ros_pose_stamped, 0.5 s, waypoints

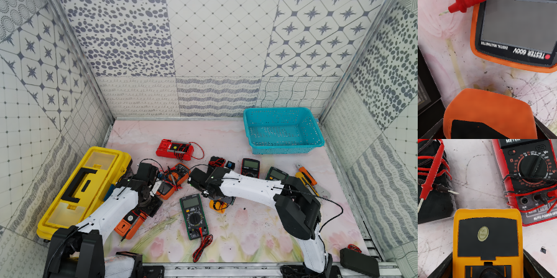R 295 -16 59, 43 -26 -87, -44 -90 4, 68. L 247 303 55, 25 19 -95, -46 -84 -29, 81. Camera -104 56 889, 63 -1 -78, -1 -100 1
right_pose: {position: {x: 0.2947, y: -0.0163, z: 0.0588}, orientation: {x: 0.942, y: -0.214, z: 0.246, w: 0.080}}
right_gripper: {position: 0.0677}
left_pose: {position: {x: 0.2471, y: 0.3035, z: 0.0550}, orientation: {x: -0.955, y: 0.251, z: -0.097, w: 0.125}}
left_gripper: {position: 0.0809}

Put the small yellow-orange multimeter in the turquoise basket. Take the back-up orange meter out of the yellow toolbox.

right_pose: {position: {x: 0.3244, y: -0.0565, z: 0.1388}, orientation: {x: 0.940, y: -0.224, z: 0.249, w: 0.068}}
right_gripper: {position: 0.0262}
left_pose: {position: {x: 0.2169, y: 0.2737, z: 0.0650}, orientation: {x: -0.909, y: 0.386, z: -0.111, w: 0.111}}
left_gripper: {position: 0.0397}
